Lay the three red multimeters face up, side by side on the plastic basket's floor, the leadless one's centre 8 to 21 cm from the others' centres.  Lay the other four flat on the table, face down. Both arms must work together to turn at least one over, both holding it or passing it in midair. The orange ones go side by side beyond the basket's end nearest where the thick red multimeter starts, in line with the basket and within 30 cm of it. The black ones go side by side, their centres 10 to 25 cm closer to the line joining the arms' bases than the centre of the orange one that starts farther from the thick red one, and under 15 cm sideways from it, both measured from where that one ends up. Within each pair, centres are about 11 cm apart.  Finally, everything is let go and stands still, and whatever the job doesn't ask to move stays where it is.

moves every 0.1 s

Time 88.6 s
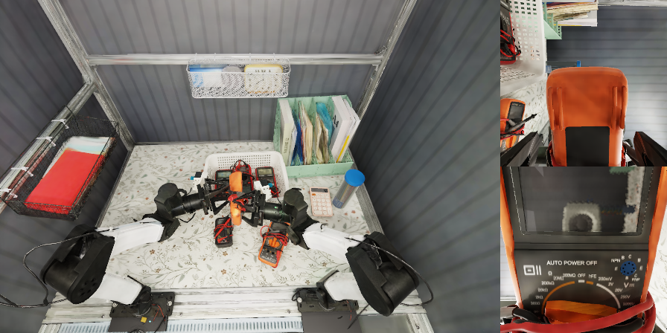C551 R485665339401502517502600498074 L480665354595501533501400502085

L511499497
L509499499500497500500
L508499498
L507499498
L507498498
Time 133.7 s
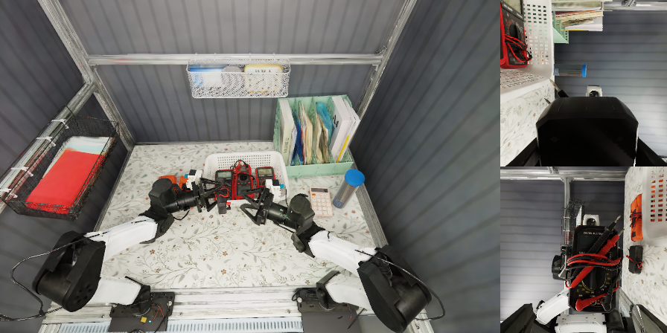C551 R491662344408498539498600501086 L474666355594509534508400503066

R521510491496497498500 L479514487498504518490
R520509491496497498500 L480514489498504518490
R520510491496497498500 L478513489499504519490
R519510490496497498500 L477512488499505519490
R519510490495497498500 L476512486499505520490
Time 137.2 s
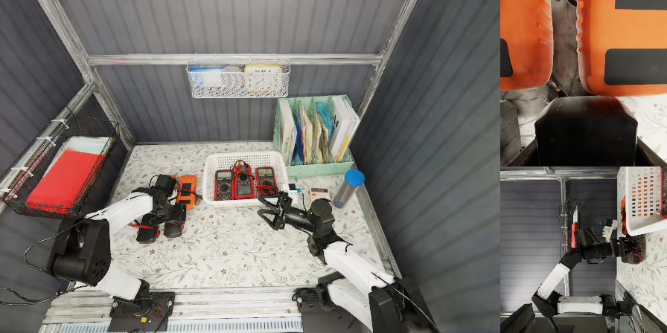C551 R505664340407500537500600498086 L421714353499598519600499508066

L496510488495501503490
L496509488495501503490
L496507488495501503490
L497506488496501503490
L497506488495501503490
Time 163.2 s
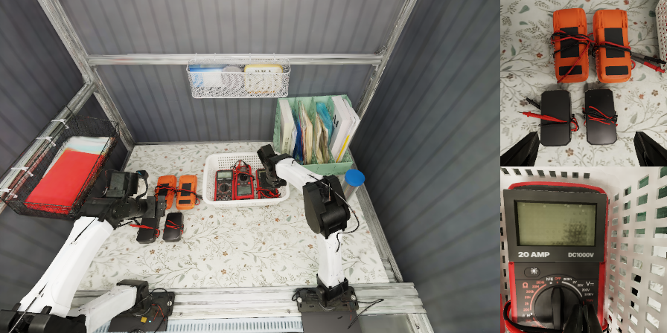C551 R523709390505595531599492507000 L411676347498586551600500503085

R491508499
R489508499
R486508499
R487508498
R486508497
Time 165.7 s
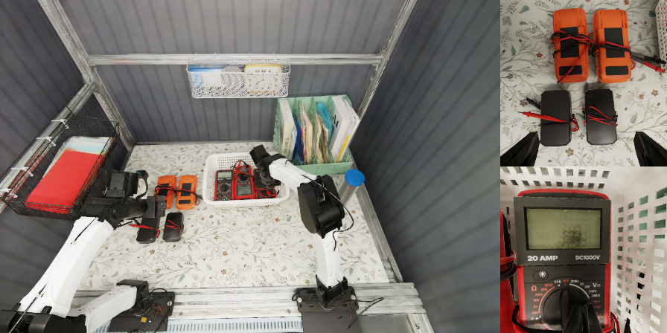C551 R518708391508594534599490504000 L411676347498586551600500503085

R491500495496498502500
R494493494497498502500
R494479494497498502500
R494465494499499502500
R496467497
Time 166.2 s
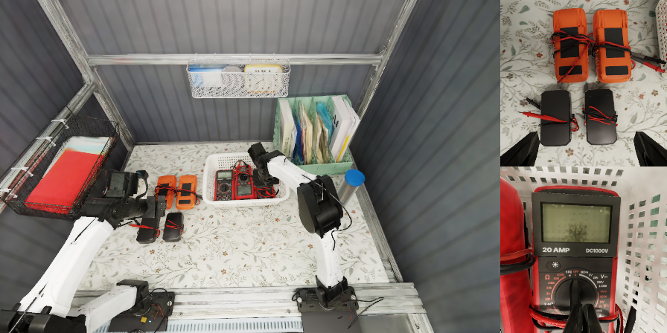C551 R514705389505595531600493507000 L411676347498586551600500503085

R501475499
R505483498
R505484500
R504483502503501500500
R504483503503501500500
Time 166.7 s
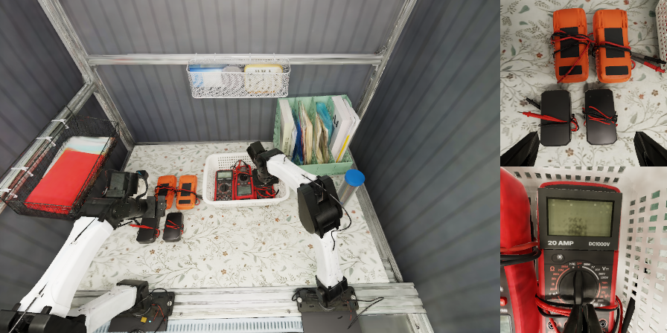C551 R514703388505596529599493507000 L411676347498586551600500503085

R503484504504501500500
R503486504504501500500
R503491503
R503496503
R502500502
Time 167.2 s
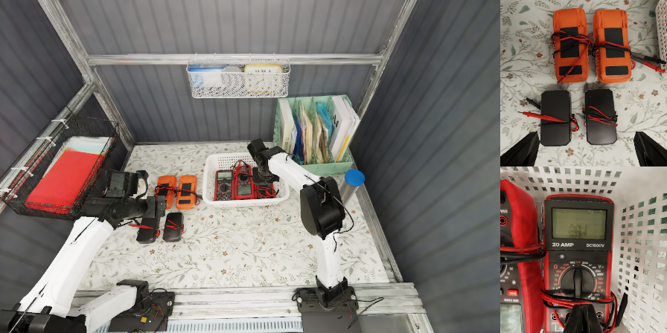C551 R514699389505595532600493507000 L411676347498586551600500503085

R501502501
R500502501
R500502500
R500502500
R500502500
R500502500
R500502500
R500502500
R500502500
R500502500
R500502500
R499502500
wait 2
R498489500502499501540
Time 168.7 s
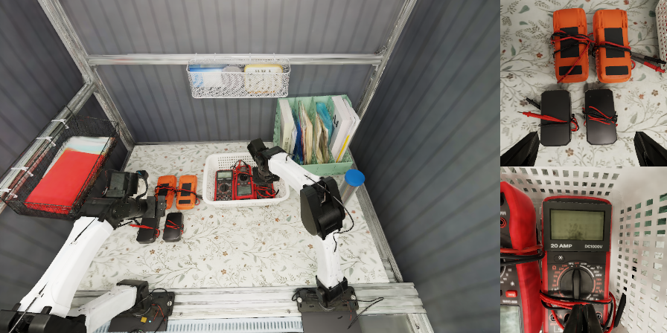C551 R515699389505594532600492506008 L411676347498586551600500503085

R496476499505499501540
R492464497508498502540
R489454495511497503540
R484449492512496503539
R482452489512496504520
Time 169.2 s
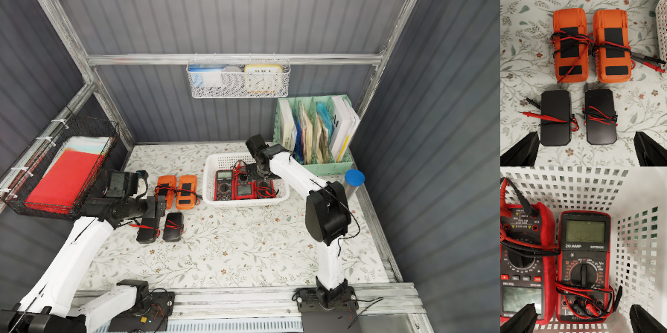C551 R511688388501591542599495509083 L411676347498586551600500503085

R481458488511495504505
R480462487510495504500
R479465486510494504500
R477468484510494504500
R484479489507495503500
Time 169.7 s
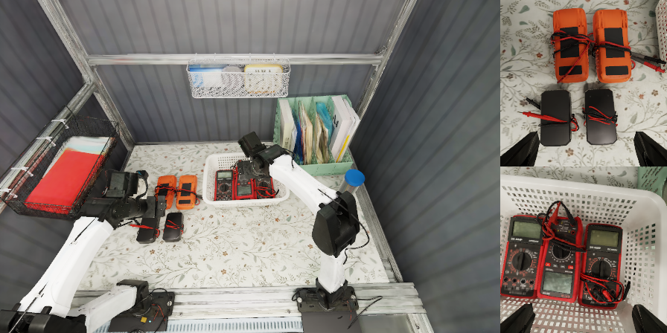C551 R503674383493585552599498516086 L411676347498586551600500503085

R491488494505498502500
R498495499
hold
R500498499
R500497499
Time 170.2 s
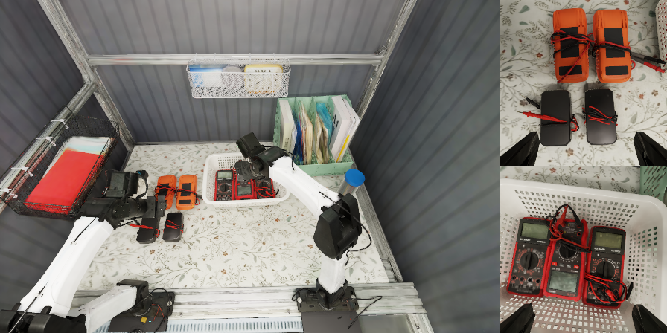C551 R502673382492584554599499517086 L411676347498586551600500503085

R499497499
R499496500
R499496500
hold
hold
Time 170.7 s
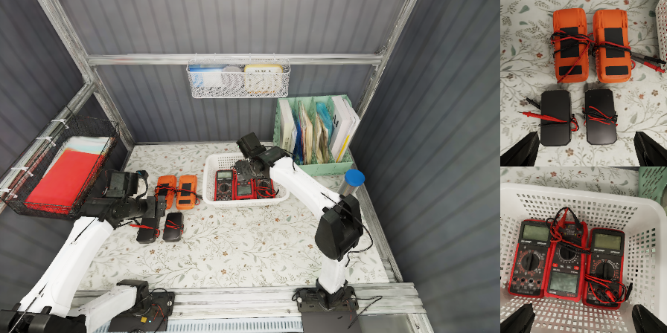C551 R502672382491583555599499517086 L411676347498586551600500503085

hold
hold
hold
hold
hold
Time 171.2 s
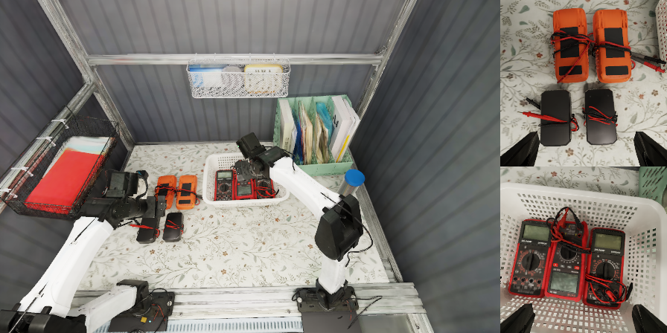C551 R502672382491583555599499517086 L411676347498586551600500503085

hold
hold
hold
hold
hold
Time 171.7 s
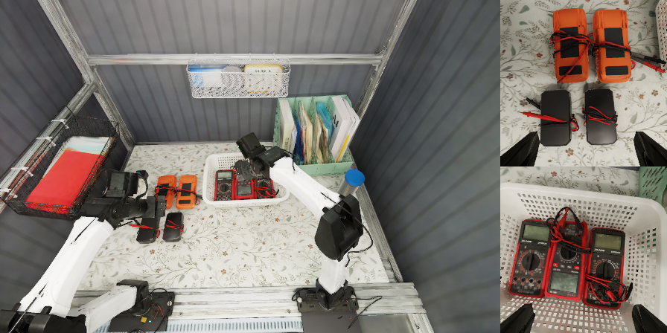C551 R502672382491583555599499517086 L411676347498586551600500503085

done
